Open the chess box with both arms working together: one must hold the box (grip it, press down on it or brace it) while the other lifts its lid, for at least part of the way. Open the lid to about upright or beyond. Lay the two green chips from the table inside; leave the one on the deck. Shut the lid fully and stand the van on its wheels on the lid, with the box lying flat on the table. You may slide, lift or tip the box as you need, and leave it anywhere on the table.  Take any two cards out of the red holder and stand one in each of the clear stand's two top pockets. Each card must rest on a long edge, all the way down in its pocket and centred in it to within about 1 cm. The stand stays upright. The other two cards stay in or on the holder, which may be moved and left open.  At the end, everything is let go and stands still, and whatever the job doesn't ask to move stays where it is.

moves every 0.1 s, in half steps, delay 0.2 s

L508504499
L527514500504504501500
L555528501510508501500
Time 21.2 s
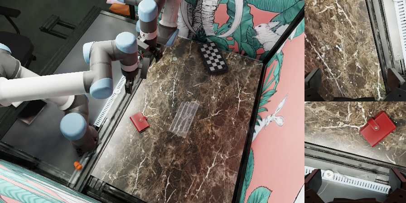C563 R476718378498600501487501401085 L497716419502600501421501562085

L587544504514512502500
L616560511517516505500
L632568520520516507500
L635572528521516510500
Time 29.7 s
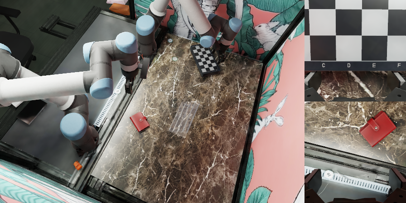C563 R476718378498600501487501401085 L606785474487599497475499597085

L457496486
L455498485
L454498486
L452498485
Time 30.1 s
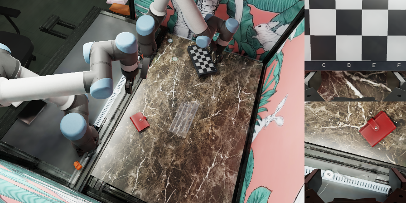C563 R476718378498600501487501401085 L601785473487599497475499597085

L457498486
L473492492
L491486498
L497474503499498502500
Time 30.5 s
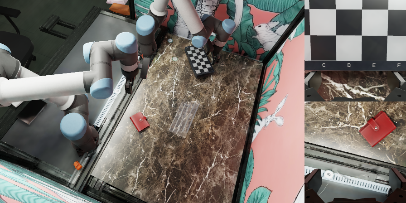C563 R476718378498600501487501401085 L596785471487599497475499597085

L498466506499496502500
L498458509
L496452510498494499500
L495450512498494499500
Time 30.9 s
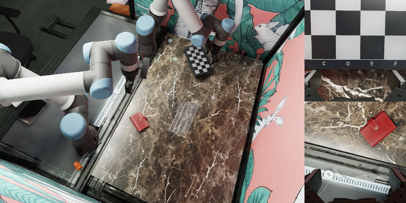C563 R476718378498600501487501401085 L596783472486599497475499597085

L495454512498494499500
L488460516498484499500
L483464520498476499500
L480470523498470499500
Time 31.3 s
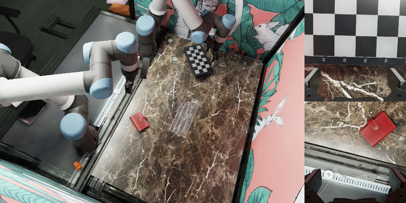C563 R476718378498600501487501401085 L595778473486599497472500596085

L473478527500462500500
L470486532500458500500
L471490530500460500500
L468494530500456500500
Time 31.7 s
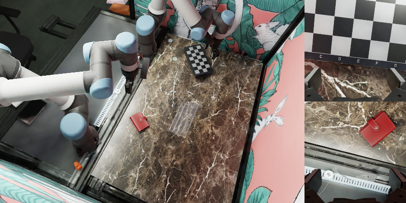C563 R476718378498600501487501401085 L593774476487599495462500592085

L467496532500454500500
L469498529500456500500
L468498530500454500500
L467500532498452499500
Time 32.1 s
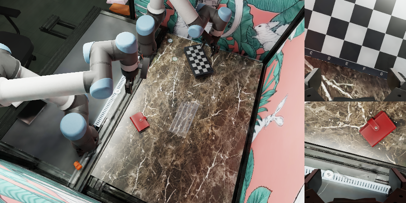C563 R476718378498600501487501401085 L590773479488599493446500584085

L469500529498456499500
L468500530497454500500
L467500532497454500500
L468498530499456502500
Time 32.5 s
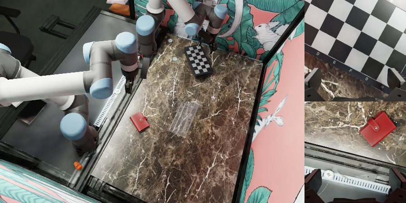C563 R476718378498600501487501401085 L587773483490599491431500572085

L467498532500454500500
L467500532500452500500
L469500529500456500500
L468500530498454499500
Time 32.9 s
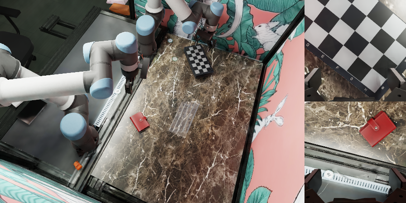C563 R476718378498600501487501401085 L583773487492599489419500558085

L467500532498454499500
L471500530498456499500
L470500532500454500500
L470500532500454500500
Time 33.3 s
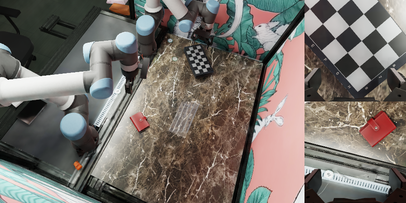C563 R476718378498600501487501401085 L580773491494599488409500542085

L469500529500456500500
L469500529500458500500
L471500527500460500500
L473500527498462499500
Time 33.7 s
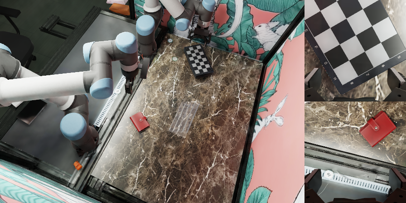C563 R476718378498600501487501401085 L576773494496599487403500524085

L475500526498466499500
L477500523498468499500
L479500521500472500500
L480500520500474500500
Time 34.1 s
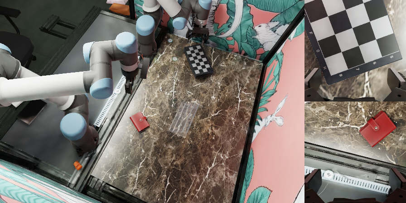C563 R476718378498600501487501401085 L574773497499599486400500508085

L481500518500476500500
L483500517500478500500
L484502515500480500500
L487502512500484500500
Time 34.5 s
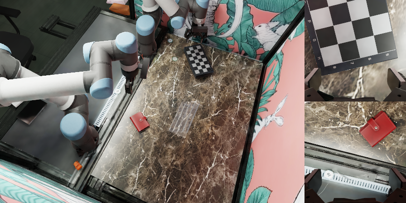C563 R476718378498600501487501401085 L571773500500599486400500497085

L488502511500484500500
L489500509500486500500
L489500509500486500500
L489500509498488499500
